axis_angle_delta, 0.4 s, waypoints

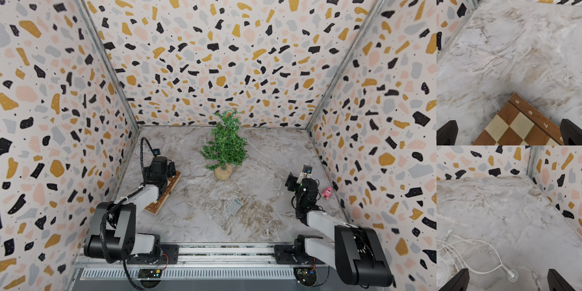R 321 -359 103, 89 -29 -35, -29 -96 6, 77. L 367 331 97, 78 28 -56, 30 -95 -7, 92. Camera -130 67 873, 64 -3 -77, 0 -100 4

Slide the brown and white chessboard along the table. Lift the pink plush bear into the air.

right position: -3.1 -4.9 -1.0; rotation: 0.31 0.52 -0.79 15.3; gripper: 6.5
left position: -0.6 1.7 -0.2; rotation: -0.28 0.63 0.72 16.3
